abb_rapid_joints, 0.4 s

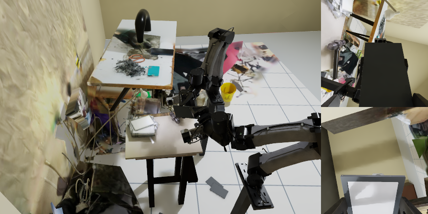R joints 47 89 31 57 -11 104, 266 35 201, 52 85 -3, -24 11 -96, 66. L joints -26 52 23 14 39 -91, 225 89 206, 40 -89 -23, 27 -12 96, 92. Camera 440 771 882, -7 -75 -66, -100 10 0
T_ROB_R: MoveAbsJ [47.3,89.1,30.8,56.8,-11.5,103.9], vmax, fine, tool0;
T_ROB_R: g_MoveTo 66.5;
T_ROB_L: MoveAbsJ [-25.9,52.1,22.9,13.6,39.0,-91.3], vmax, fine, tool0;
T_ROB_L: g_MoveTo 92.0;

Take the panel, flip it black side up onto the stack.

T_ROB_R: MoveAbsJ [47.0,89.2,31.2,56.6,-12.4,103.8], vmax, fine, tool0;
T_ROB_R: g_MoveTo 54.0;
T_ROB_L: MoveAbsJ [-26.5,53.3,23.8,13.7,38.9,-91.4], vmax, fine, tool0;
